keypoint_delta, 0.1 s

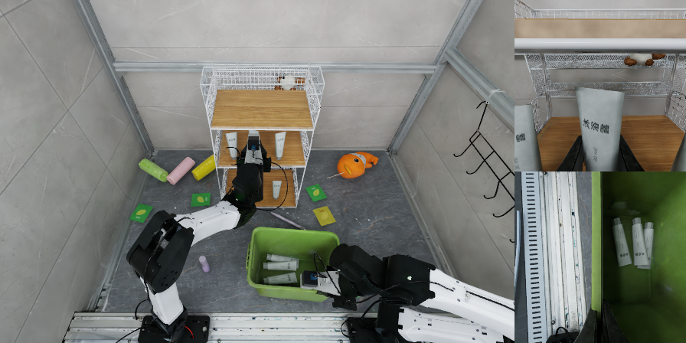R 165 723 198, -50 86 11, 9 -8 99, 3. L -11 560 591, 1 -15 99, 100 1 -1, 27. Camera 883, 0 76 65, 100 0 0

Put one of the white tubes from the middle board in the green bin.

R500500500501499504500500495 L499499500471498500525498499
